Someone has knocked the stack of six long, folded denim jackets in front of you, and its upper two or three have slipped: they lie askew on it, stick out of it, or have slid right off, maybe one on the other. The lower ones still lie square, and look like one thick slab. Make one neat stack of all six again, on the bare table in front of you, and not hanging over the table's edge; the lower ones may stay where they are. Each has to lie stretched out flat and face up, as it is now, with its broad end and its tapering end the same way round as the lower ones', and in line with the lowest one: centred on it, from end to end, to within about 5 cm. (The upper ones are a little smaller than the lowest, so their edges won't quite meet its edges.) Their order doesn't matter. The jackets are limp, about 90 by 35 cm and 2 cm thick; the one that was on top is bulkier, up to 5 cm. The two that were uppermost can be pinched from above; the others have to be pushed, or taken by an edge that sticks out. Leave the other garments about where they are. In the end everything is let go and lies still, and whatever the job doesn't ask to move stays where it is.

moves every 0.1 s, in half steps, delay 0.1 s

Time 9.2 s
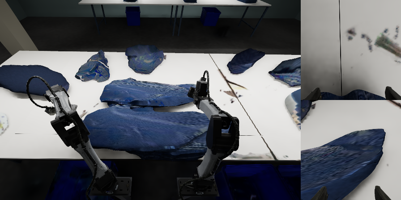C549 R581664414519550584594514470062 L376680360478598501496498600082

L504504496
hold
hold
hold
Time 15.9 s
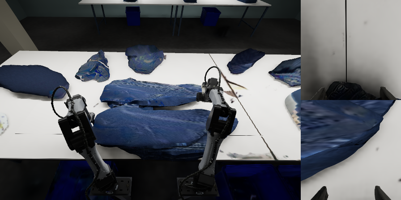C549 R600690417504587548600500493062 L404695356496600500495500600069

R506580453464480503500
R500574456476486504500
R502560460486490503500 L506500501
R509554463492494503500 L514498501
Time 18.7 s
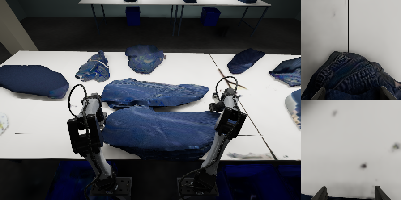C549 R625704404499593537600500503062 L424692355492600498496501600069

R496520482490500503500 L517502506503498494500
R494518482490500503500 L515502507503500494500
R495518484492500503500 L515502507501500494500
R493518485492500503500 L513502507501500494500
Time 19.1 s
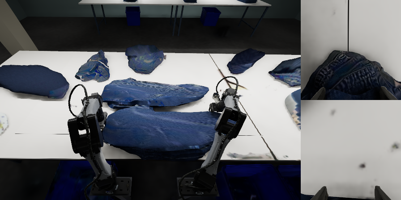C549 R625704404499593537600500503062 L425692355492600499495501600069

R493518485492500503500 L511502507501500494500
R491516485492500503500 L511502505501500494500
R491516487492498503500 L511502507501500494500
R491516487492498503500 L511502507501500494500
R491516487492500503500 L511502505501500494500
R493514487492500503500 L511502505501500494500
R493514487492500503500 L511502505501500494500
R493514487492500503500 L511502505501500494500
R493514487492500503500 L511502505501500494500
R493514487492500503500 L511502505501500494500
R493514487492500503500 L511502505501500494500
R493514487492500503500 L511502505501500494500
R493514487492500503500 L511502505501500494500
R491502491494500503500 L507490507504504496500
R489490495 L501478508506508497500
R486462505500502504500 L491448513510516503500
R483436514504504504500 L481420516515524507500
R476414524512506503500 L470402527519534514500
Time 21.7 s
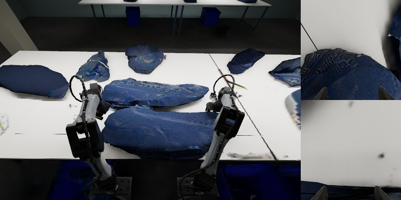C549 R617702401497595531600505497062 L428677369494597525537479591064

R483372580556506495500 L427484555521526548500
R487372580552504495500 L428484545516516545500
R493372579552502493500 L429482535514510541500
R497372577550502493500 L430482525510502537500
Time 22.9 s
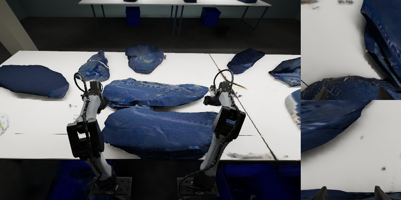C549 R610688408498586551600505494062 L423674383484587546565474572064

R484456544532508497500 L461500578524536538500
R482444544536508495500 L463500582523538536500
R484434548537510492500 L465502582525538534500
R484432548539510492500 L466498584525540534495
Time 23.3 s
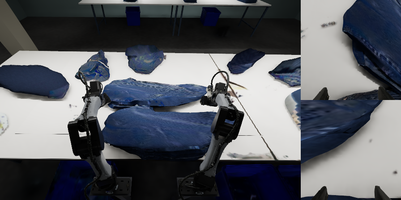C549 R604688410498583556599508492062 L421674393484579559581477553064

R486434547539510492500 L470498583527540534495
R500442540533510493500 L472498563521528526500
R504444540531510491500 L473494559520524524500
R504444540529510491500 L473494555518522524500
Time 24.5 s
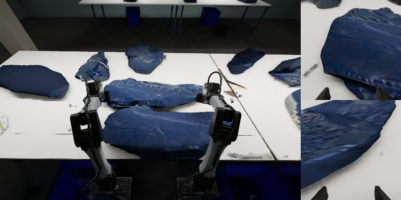C549 R596684415501573568599510487062 L420675411498563578599488512060

R507450528523506492500 L471486537513504513500
R508452525523506492500 L471486533511502511500
R512454523521504492500 L470490525509498509500
R514454523521504492500 L470490519507496507500
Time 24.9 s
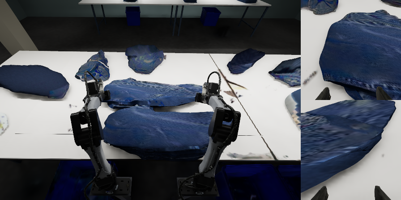C549 R595683415502572569599510487062 L420674414500560580599491507060

R514452523519504492500 L469490517507494507500
R514452523519504492500 L469490517507492507500
R514456521517504492500 L471490517507492507500
R512466517514502495500 L473494515505492506500
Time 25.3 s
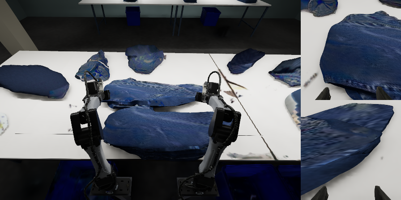C549 R595681416503569572599510487062 L419674415500559581599491506060

R507480513510502497500 L481496508503494506500
R505492508 L486498503502496504500
R502498504 L494500501
hold
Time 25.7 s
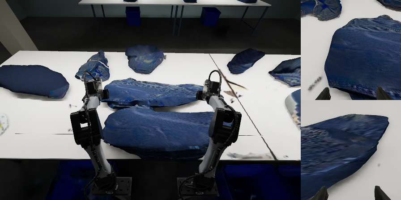C549 R596677418505565576599509486062 L416673416498557582599493508060

hold
R500504498 L502504498
R500504498 L502506498
R500504498 L502504498
R500504498 L502504498
L502504498
L502504498
L502504498
R498508504 L501510506
R497512510 L499514514498500498500
R490524525498500498500 L497524534498500496500
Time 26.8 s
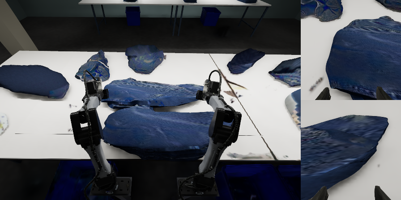C549 R596677418505565576599509486062 L416673417497557582599494508060

R486536540 L495524553
R477550556498498496500 L494524569501500494500
R474568565498498496500 L497528575501500492500
R481562552 L499522558501498492500
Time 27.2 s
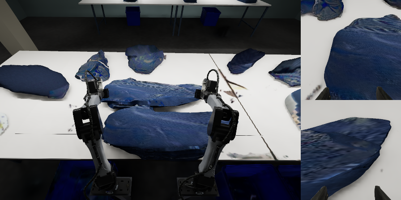C549 R594679423506564576599507486062 L413679425497558581599493509060

R483558552498502496500 L503526558499498490500
R485552558499502494500 L506528562497500488500
R487542553 L508520560499500490500
R483554552 L511532555497500490500
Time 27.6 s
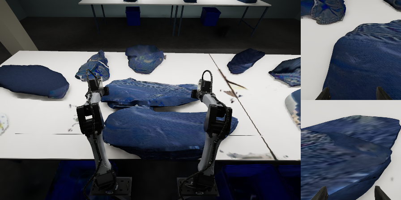C549 R591686430507565576599505487062 L410683435497557582599491510060

R482560544 L514540547495502488500
R488552539 L514530539495502490500
R489556531498500498500 L515532529495502490500
R490554527 L518532520495502490500
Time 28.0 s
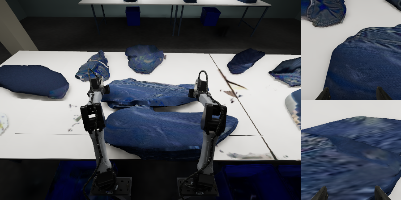C549 R589691436507565576599504487062 L409689443497557582599489510060

R494546523 L518520518497502492500
R494548517 L521524512497502492500
R493548513 L521524506497504492500
R493544513 L520518504499504492500
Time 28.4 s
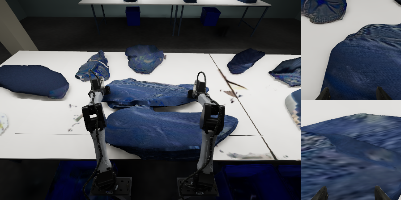C549 R589694438508565576599504486062 L409693445498558581599488511060

R493550509 L518518504499502494500
R493556507 L518520504499502494500
R492554505 L518522504499502494500
R492556503 L518526504499502494500
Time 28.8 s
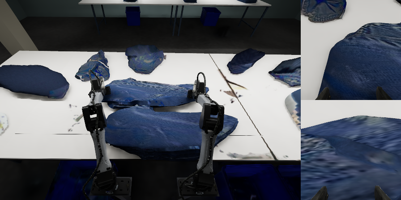C549 R589695439508563577599504486062 L409694445498558581599488511060

R492558501494500499500 L518528502499502494500
R492556499492500499484 L518526502499502494487
R492556497492500499484 L518522502499502494487
R492558497492500501480 L518520502499504494481
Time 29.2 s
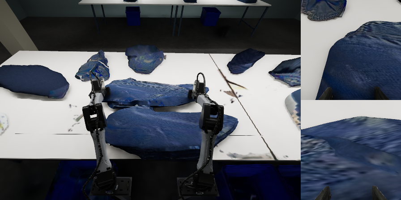C549 R589696440509562578599503486051 L409695445498558581599488511051

R494560497492500501488 L518520502497504494488
R494560497492500501482 L518522502497504494482
R493560495492498501488 L518522500497502494488
R491560495490498501482 L518520500498502496482
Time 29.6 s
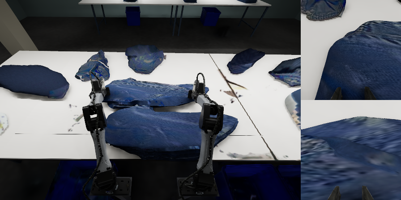C549 R589696440510562578599503485027 L409696446499558582599487510027

R489558495490498501487 L516518501498502496488
R486560495490496501480 L516518501498502496482
R487554495490496501488 L516518501498502496487
R491550491490498501500 L516518501
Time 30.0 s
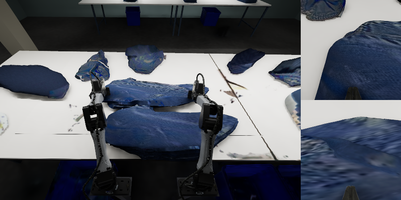C549 R589697441510561579599503486001 L409696446499558582599487510001

R497546486488500501500 L516518501
R497538486490500501500 L514514501
R499528488490500501500 L512510501
R499522488492500501500 L512506501
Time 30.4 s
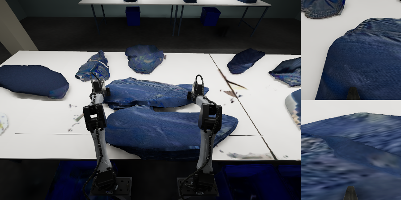C549 R589700441509562578599503486000 L410698446499558582599487511000

R499520490492500501500 L512506499
R499518490492500501500 L512504499
R499516490494500501500 L510504499
R499514492494500501500 L510502499
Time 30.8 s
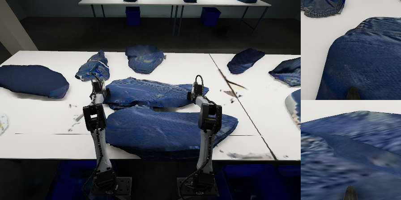C549 R589701440509563577599503486000 L410698446499558582598486511000

R499512492 L510500499
R499510494 L510500499
R499510494 L510500499
R499510494 L508500499
R499508494 L508500499
R500508496 L508500499
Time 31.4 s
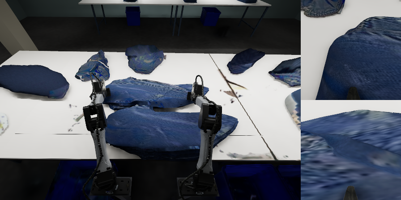C549 R589701440509563577599503485000 L410698446499558581598486511000

R500506496 L508500499
R500506496 L506498499
R500504496 L506500499
R498504496 L506500499
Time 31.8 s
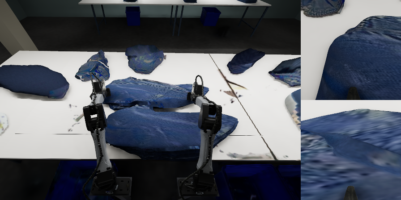C549 R589702440510563577599503485000 L410699445499558581598486511000

R500504498 L506498499
R500504498 L506500499
R498504498 L506498499
R500504498 L504498500
R500504498 L504500500
L504498500
L504498500
L504498500
L504498500
L504498500
R500496496498500502514 L504494500500500498514
R502488496499502506506 L504490500500500498505
R505472491501504514505 L506478497
R515454489502510520500 L510466497
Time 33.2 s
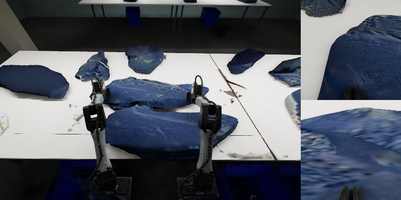C549 R588702440509564576599503486006 L410699445499558581598487511004

R515440485505512530507 L504456496500500498508
R516428478505516536506 L503446494500500498508
R520428478508518541511 L502444498504494500510
R530428479512522545508 L494442503508488503507
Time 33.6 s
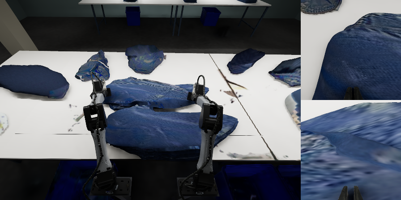C549 R588702438503566575597515483011 L413698445501561580598485510007

R537432483515524549512 L472444507511480507511
R545436484517528551508 L452446504513472509508
R549438487519530550512 L451444509515470511512
R555440487519532550508 L451442511515468511508
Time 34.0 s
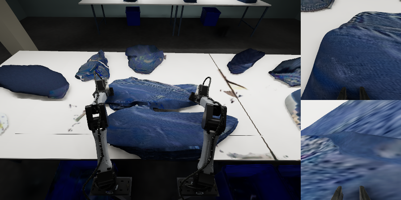C549 R588700434492566575589538476026 L417698445500562579598484512020

R561444486519534548513 L451440513517468512512
R565444488519534548509 L451440513519468512508
R567446488516534547513 L451438513519468512512
R571448487516536547509 L449436513521466512508
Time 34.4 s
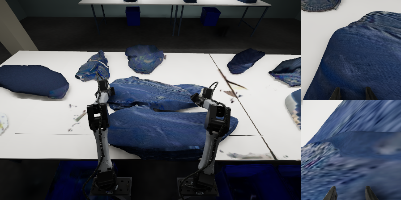C549 R590700431483560578573561469040 L417698445493561579597486520035

R571452485516536545513 L449434513521466512511
R573456483514536545509 L449432515521466514508
R573458485514536545512 L447432513521466514511
R573462485514536545508 L447432513521468514507
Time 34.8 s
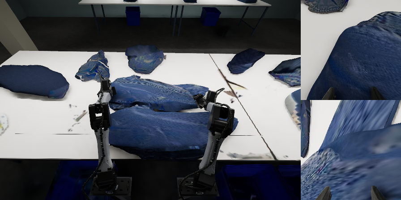C549 R594699429478553582551578463055 L417697446484560578595489528049

R569474486512536543508 L447430515523470512507
R563486488510534541505 L449430515523474510500
R555488491509528529500 L449430517523478510500
R552498493506526524500 L451432517523480510500
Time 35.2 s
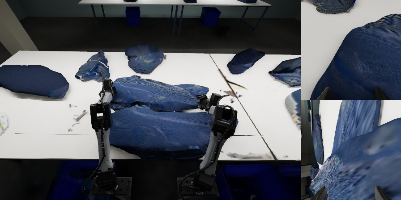C549 R599697427476545586528588462063 L417697446478560577594491534057

R548504496504522518500 L451432517523482510500
R544510496503520516500 L449432517523482510500
R542514496503520514500 L449432517523484508500
R540514496503518510500 L451432517523484508500
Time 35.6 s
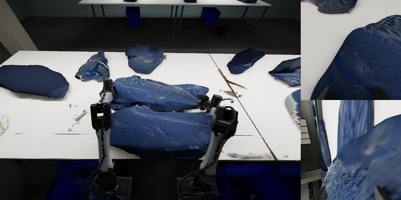C549 R600697426475541588516591462064 L417697446476560577593491536057

R540520498503518508500 L455436516521486508500
R538524498503518508500 L459450510517488506500
R538524498500516504500 L470472499509492505500
R536522499500516500500 L477490494500494502500
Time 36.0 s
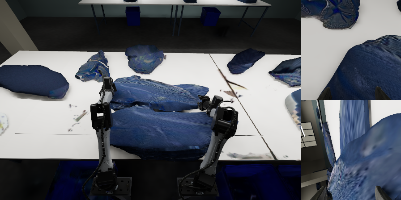C549 R601698426474537589508593463064 L415690449472551581592490538057

R534524499498514496500 L483496492
R534522499497514494500 L489500491
R534522497497514492500 L497502494
R534522497497514492500 L504502496
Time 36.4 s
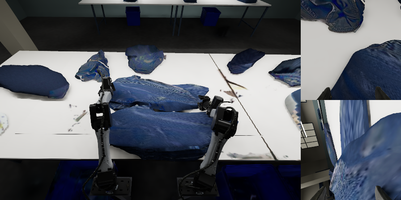C549 R601698426474536589506593464064 L412688449470550581591491540057

R534522497497514492500 L504506496
R534524497497514492500 L504506498
R534524497497514492500 L504504498
R534522497497514492500 L504502500
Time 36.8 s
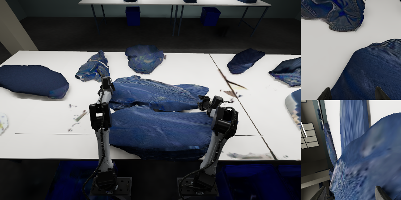C549 R601698426474536589506593464064 L412689448470551580591491540057

R534524497497514492500
R534524497497514492500
R534524497497514492500
R534522497497514492500
R534524497497514492500
R532514497497514492500
R530504499497514492500
R528482499497514492500
R526458500497514492500
R526434498499514492500
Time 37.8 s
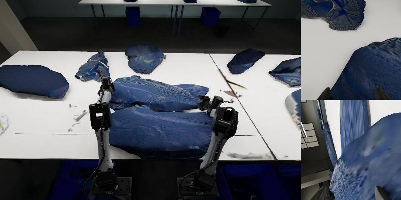C549 R601698426474537589505593463064 L412689448470552580591491540057

R526412498499512490500
R536406499506504481500
R544400502511496471500
R559404505520488458500
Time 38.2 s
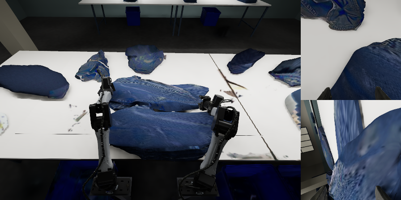C549 R602697425477545587505589455064 L412689448470552580591491540057

R573404505525482449500
R587406504529480443500
R597406511534478437500
R610412514538480430500
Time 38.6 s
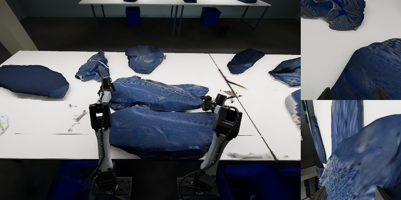C549 R605697422471550582521587454064 L412689448470552580591491540057

R606410520540476430500
R590414520540474430496
R582418518540474434500
R568416520539480444500
